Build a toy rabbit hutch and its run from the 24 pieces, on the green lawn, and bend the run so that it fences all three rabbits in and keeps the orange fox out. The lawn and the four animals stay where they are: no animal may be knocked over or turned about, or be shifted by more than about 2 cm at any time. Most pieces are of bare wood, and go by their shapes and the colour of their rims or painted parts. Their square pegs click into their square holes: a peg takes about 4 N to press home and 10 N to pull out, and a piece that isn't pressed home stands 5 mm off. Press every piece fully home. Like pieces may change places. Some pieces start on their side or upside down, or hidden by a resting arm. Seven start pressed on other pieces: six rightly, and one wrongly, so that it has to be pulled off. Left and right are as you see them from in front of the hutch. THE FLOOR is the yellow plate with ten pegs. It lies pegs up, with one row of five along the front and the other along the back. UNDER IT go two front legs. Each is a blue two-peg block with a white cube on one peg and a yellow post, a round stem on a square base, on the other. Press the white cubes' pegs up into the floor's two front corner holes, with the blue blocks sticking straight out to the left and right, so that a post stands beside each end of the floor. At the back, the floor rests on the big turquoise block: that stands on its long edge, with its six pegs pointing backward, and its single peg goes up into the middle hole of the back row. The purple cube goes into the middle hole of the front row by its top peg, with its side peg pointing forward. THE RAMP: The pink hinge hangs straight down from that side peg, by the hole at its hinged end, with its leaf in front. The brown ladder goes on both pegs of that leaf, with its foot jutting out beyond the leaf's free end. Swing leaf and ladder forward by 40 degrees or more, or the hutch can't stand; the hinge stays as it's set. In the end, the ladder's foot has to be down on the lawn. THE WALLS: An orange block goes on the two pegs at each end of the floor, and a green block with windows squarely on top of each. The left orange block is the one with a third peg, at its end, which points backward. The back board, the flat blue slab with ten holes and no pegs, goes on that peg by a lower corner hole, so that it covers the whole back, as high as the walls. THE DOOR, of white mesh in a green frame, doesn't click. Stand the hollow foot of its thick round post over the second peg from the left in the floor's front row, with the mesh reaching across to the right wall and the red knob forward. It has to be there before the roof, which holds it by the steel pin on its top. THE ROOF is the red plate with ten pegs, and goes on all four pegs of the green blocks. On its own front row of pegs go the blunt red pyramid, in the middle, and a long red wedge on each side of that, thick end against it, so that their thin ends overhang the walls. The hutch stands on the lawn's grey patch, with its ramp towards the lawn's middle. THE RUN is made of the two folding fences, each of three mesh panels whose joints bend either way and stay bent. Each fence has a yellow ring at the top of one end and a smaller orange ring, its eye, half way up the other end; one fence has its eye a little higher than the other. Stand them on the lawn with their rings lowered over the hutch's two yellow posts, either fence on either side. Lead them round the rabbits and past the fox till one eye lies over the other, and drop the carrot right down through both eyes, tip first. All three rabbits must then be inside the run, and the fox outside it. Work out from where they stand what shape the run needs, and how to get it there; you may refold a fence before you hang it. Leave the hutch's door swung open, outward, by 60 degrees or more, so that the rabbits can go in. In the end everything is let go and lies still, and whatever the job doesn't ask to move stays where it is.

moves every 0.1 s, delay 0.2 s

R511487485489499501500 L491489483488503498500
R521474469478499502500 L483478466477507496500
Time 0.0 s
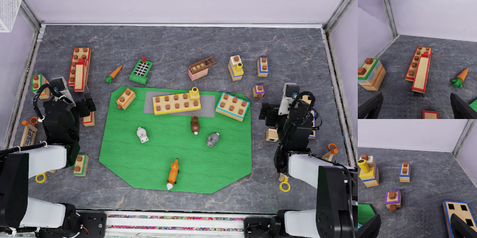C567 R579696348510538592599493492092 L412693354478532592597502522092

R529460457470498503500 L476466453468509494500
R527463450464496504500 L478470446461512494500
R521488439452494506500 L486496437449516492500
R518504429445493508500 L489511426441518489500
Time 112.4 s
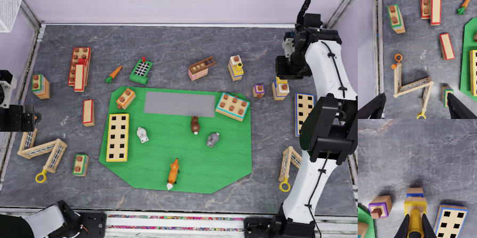C567 R585699368501598518600499498017 L393670320501591541600500497084

hold
R500500498499498500490
R499501497
R499501497
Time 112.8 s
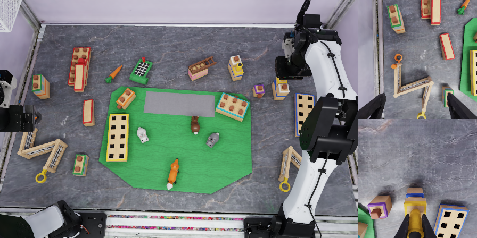C567 R585699368501598518600499499017 L393670320501591541600500497084

R500501497
hold
hold
hold
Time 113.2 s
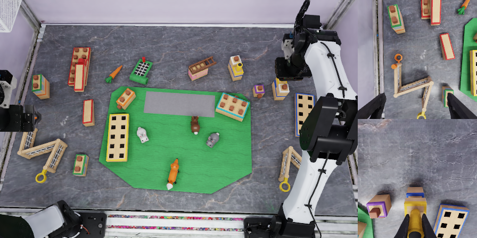C567 R585700367501599517600499500017 L393670320501591541600500497084

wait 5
R499503499
R499506499
R500511498
R500514497498500500490
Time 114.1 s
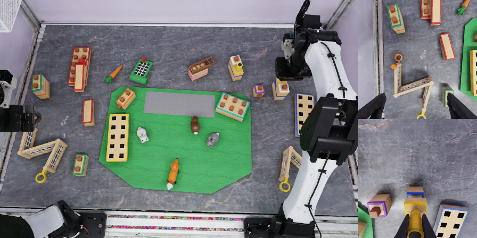C567 R585700367501599516600499500017 L393670320501591541600500497084

R500519494495500500490
R499527489491500500490
R500527489491500500490
R499527489492500501490
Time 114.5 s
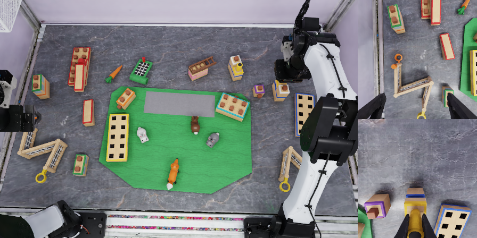C567 R585701366501599516600499500017 L393670320501591541600500497084

R499521494495500501490
R499515498497500501490
R500507501499500500490
R500502504501500500490
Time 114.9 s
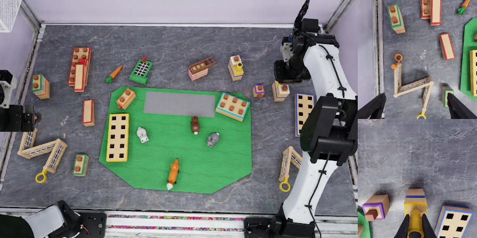C567 R585703366501599516600499500017 L393670320501591541600500497084

R500502504
R500503504
R500503503
R500503504
R500503504
R500503504
R500503503
R500503503
R500503503
R500503502
R500503501
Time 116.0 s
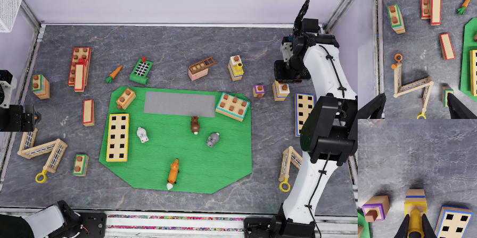C567 R585702367501598517600498500017 L393670320501591541600500497084

R500503501
R500503501
R500503501
R500502501
R500502501
R500502501
hold
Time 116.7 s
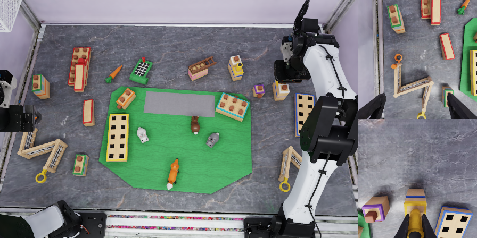C567 R585703367501599517600499500017 L393670320501591541600500497084

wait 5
R500500500
R500499500
R500499500500500500522
R499499500500500500522
R500498499500500500518
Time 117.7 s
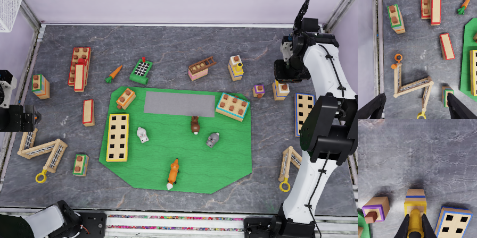C567 R585703367501599517600499500019 L393670320501591541600500497084

R500496498
R500494498
R499494498
R499483492498500500500
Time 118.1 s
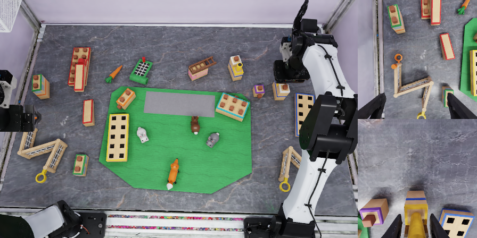C567 R585704367501599517600499500037 L393670320501591541600500497084

R499472485495500500500
R498462485495497500500
R497458485496494499500
R491466485495471496507
R486473484494449493507
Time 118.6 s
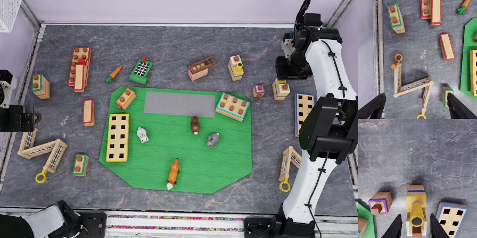C567 R585695367501599516600499502037 L393670320501591541600500497084

R479483486494431491512
R474492488493421489509
R473503487491419490512
R474511487490420490508
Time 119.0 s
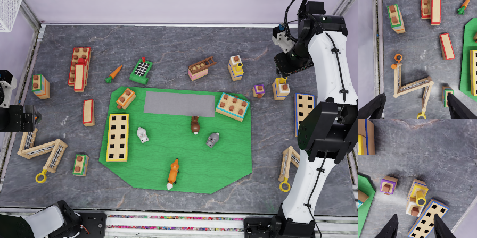C567 R582687366501599516589493544050 L393670320501591541600500497084

R477521484489428492511
R478526483489436493508
R482532488492450494508
R486541492494462495500
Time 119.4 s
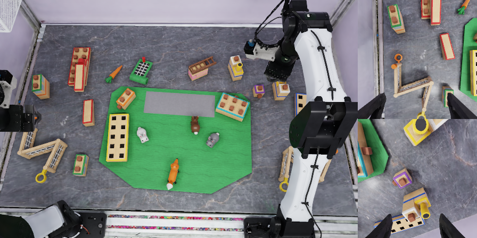C567 R573689366499599510535491593064 L393670320501591541600500497084

R493543492493475497500
R498539491494485498500
R501527493495492498500
R501518492496496498500
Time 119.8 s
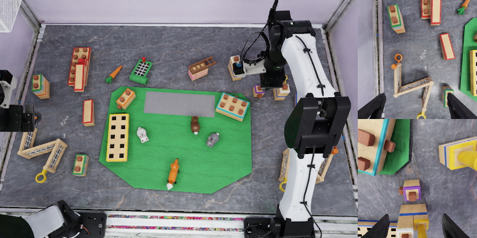C567 R568699364500600504497496600070 L393670320501591541600500497084

R500509495497497498500
R500508493496498499500
R500508491496498499500
R500508491496499499500
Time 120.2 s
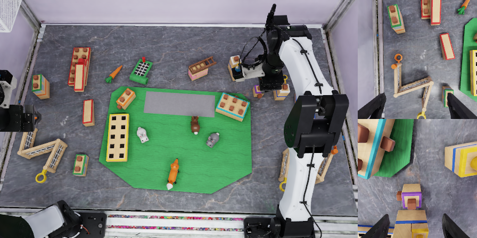C567 R568702364500600504494496600070 L393670320501591541600500497084

R500507491496499499500
R500504494497499499500
R500502496
R500502497
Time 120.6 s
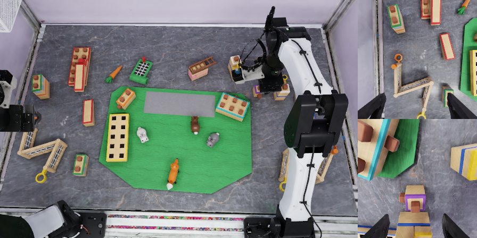C567 R568703362500600502494498600070 L393670320501591541600500497084

R500502497
R500502497
hold
hold
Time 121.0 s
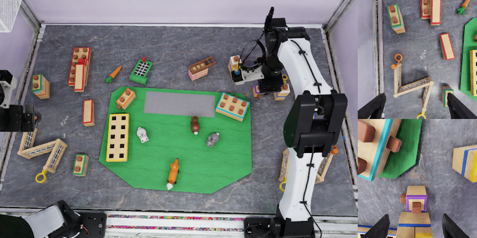C567 R568704362501600501493499600070 L393670320501591541600500497084

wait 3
R499505503502501500500
R499512505503501500500
R499522502502501500500
R499527502502501499500
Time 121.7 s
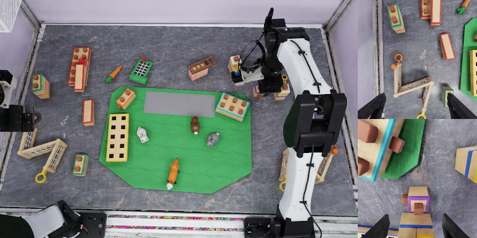C567 R568705361501600500493500600070 L393670320501591541600500497084

R500523504
R500518506503501500500
R500510508504501500500
R500505508503501500500
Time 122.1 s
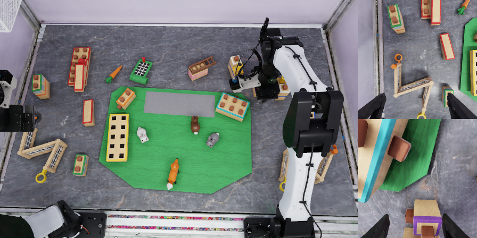C567 R568713359501600498492502600070 L393670320501591541600500497084

R500502506503501500500
R500502505
R500501505
R500501505
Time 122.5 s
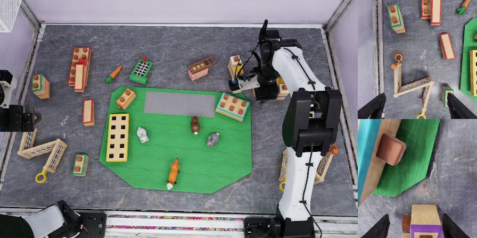C567 R568714360502600499492501600070 L393670320501591541600500497084

R500500503
R500500502
hold
hold
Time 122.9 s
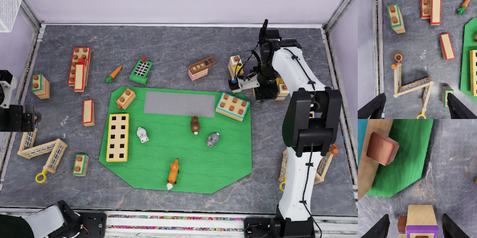C567 R568715361502600500492500600070 L393670320501591541600500497084

hold
hold
R500499500500500500460
R500499500500500500460
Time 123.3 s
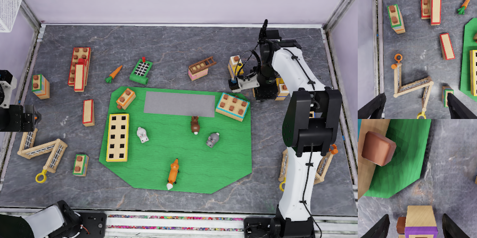C567 R568715361502600501493499600070 L393670320501591541600500497084

R500499500500500500460
R500499500500500500460
R500499500500500500460
R500499500500500500460
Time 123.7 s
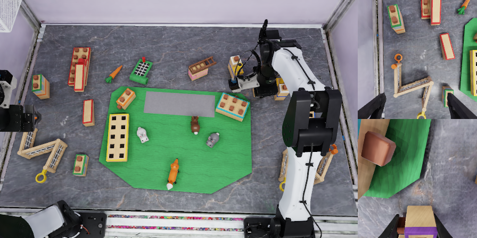C567 R568715361502600501493499600042 L393670320501591541600500497084

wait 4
R500487494497500501490 L516496506507507503500
R500476489495500501490 L531492512513513507500
R485460485495507511490 L555484519523522511493
R470449484496513521490 L569474525530528514494
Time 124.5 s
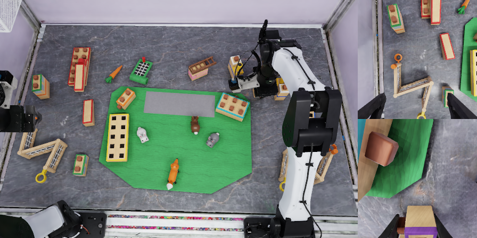C567 R568713360502600498493502600042 L397671320502591542600501494084

R451433479494522536490 L574470527535529514492
R437417478493528546490 L573469527535528513500
R432408478491530551490 L576469527536527508494
R433406477488530552490 L579466527538526505500
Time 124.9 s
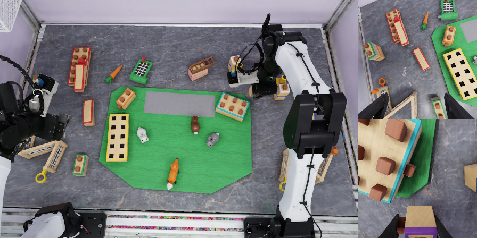C567 R557701355478598495508507599042 L423667323512577563590518460074

R438410474482528551490 L581461525540526501494
R442413472478526550490 L583455523542526499495
R448421470476522545490 L582449521544526496493
R453428468475518541490 L582445519546526495500
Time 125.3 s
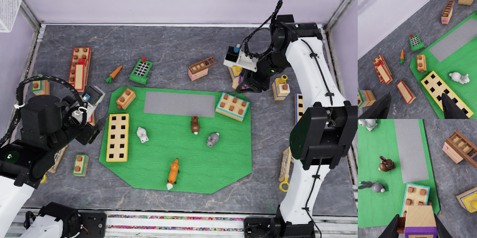C567 R539679350437578497528525593042 L450665326535557574571535439067

R461442473480512533490 L583445516546526492494
R467453477485508526490 L584444511546527489500
R477466486492504519490 L582456506540528488494
R486474494497503513490 L581466500534529489500
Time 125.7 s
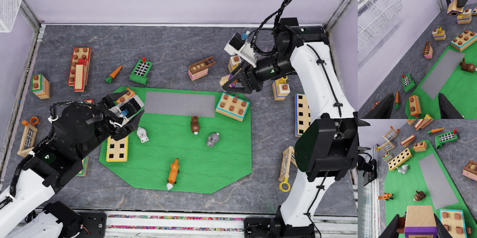C567 R528665342417555495530553579042 L477660329560531574553554435059

R493479500501502510490 L571480499526525491495
R495481500503501508490 L562489499520521494500
R496482500503500508490 L550482504517515493500
R497483499504500507490 L545472507515512492500
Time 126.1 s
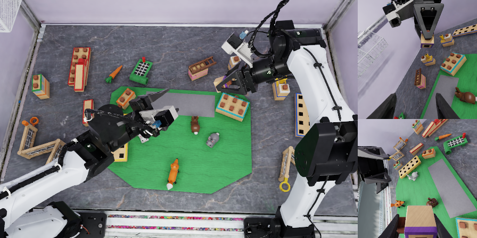C567 R526662340414550494529559576042 L499665330578519560537563432053

R497485499504500506490 L540466511514508491500
R499488499504500504490 L538468513511506492500
R499493500502500502490 L536474515509504493500
L536478516507503495500
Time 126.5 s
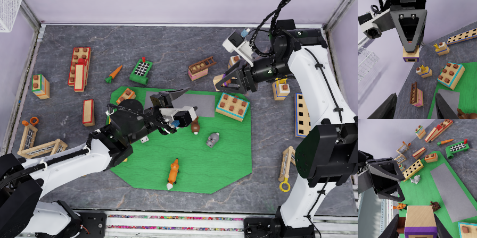C567 R524658340411545496526558577042 L511664334583512555534567434053

R500503501 L526481509506502495500
R501503502 L516482503505501495500
R501503502 L507484499505501496500
R500503501 L506484500505500496500
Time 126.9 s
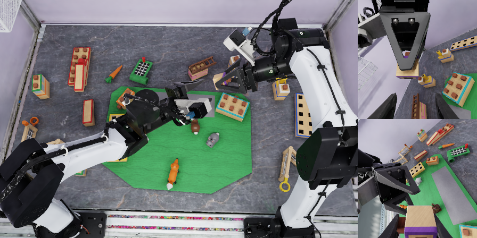C567 R524657340411544496525557578042 L519663337584510553533568434053

R500503501 L506484500505500496500
R500503501 L506484500505500496500
R501503502 L506485500504501496500
R501503501 L504489500503500497500
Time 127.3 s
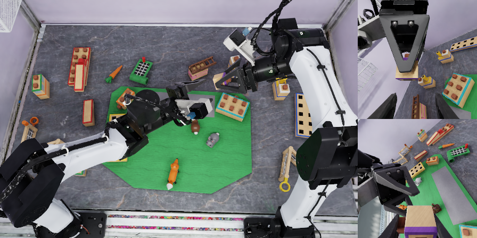C567 R524657340411544496525557578042 L519662337584509553533568435053

R501503501 L501494500
R500503501
R500503501
hold
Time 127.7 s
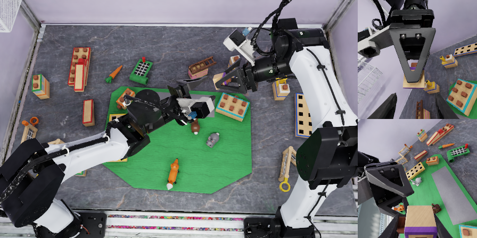C567 R524658340411544496525558578042 L520659337585504553536569437053

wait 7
L505500504
L510498507500501500500
L517498513
L522500515
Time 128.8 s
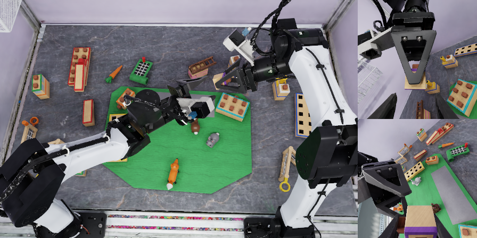C567 R524658340411545496525558578042 L521658338585504553536569438053

L521502513
L517504510
L509504506
L504503504
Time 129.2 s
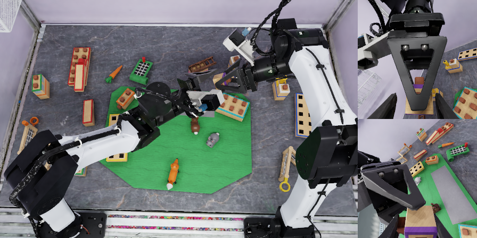C567 R524658340411545496525558578042 L528657342585503552536570438053

L501503501
L501503501
L501502501
L501502501
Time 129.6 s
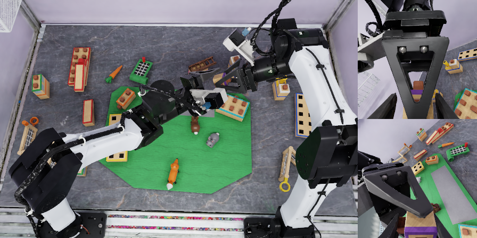C567 R524658340411545496525558578042 L529658343585504552535569437053

hold
hold
hold
hold
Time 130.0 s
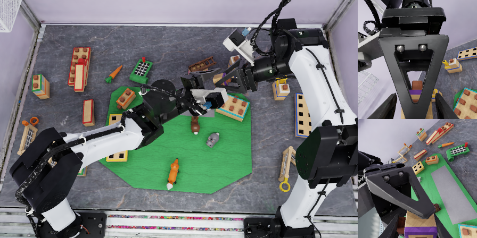C567 R524658340411545496525558578042 L529658343585505552535569437053

L500500500500501499460
L500500500500501499460
L500499500500500499467
L499498501500500499470
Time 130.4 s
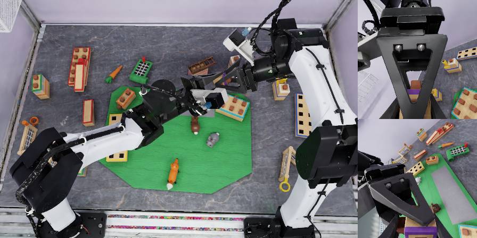C567 R524658340411545496525558578042 L529659343585505552535569437032

L499498501500500499470
L499498500500500499470
L499499500
L499499501
L499499500
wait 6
R500500500500500500521
R500500500500500500521
R500500500500500500519
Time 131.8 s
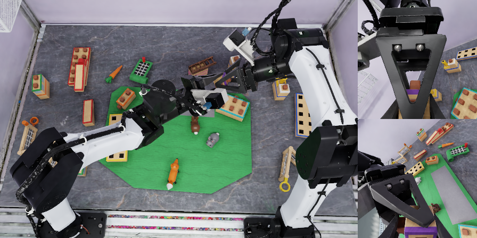C567 R524658340411545496525558578043 L529659343585505552535569437031

L500502500
L500504500
L500505500
R511495499507499500500 L500505500
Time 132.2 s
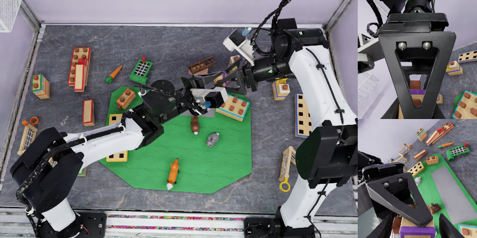C567 R524658340411545496525558578062 L529657343585502552536568437031

R522489498514497500500 L500505500
R530484501517499500500 L500504500
R535479504518501500500 L500504500
R540488497513505492500 L511525491489503507490
R545497489508508484500 L523545482478506511490
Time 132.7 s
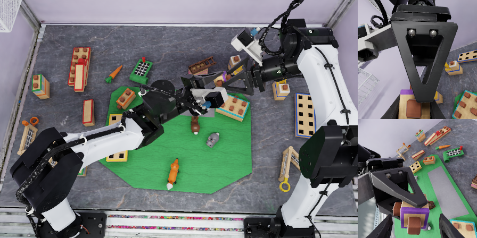C567 R532657342411546501526549583062 L529657343585503552536569437031

R562509480501519473500 L536564470466509515490
R578521476495529465500 L547572460459511516490
R588525475492538463500 L549571455457511517490
R592525478492543464500 L548568454458511517490
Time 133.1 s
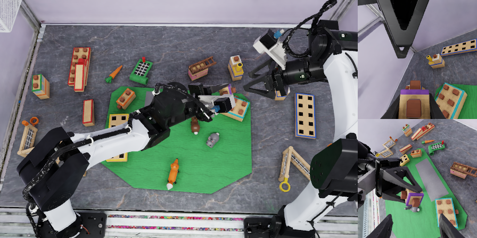C567 R549657336423562515547539579062 L538673336586527543522556420031

R592523479493547467500 L546564455460509517490
R592521479495549468500 L545561455462508517490
R585518479497548472500 L547551461468507514490
R578515480499546475500 L549542466473506510490
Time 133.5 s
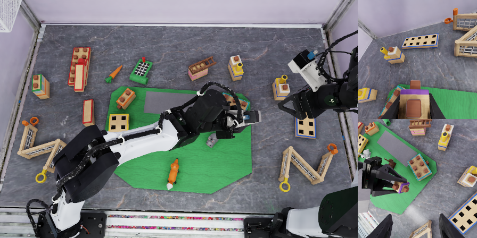C567 R576664325459585533586523546062 L554693323582554520506526404031

R563513483500538481500 L540534473479505507490
R550511486501531486500 L530530478483503505490
R532506494502520491500 L515527484488502503490
R520502500503512494500 L507525489492501502490
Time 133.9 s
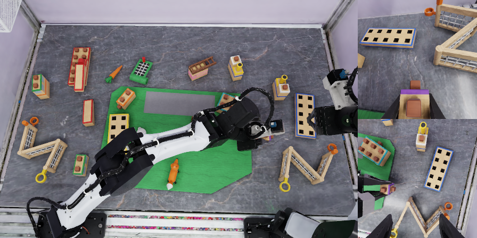C567 R592668317489592538599507512062 L567705316578563505499509400031

R511498504504507496500 L504519492495501500490
R508498504504505497500 L505514494496501499490
R507499503503504497500 L505508494497502498490
R506499503503503497500 L505505494497502498490
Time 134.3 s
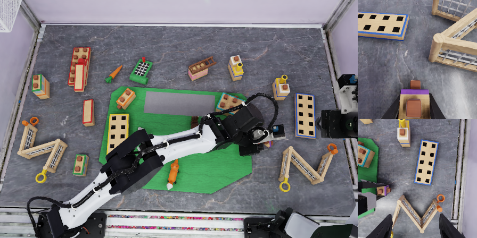C567 R597670315497592538600503501062 L568714313575567501500502400031

R505498503503503498500 L505501494498502497490
R504498502502502499500 L505502495498502498490
R502499502 L505502495498501498490
L504502495498501498490
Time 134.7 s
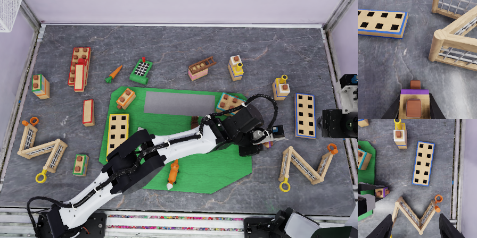C567 R599669316500592540600501498062 L568714313575566501499502400031

L504501495
L503501496
L502501496
L500501498
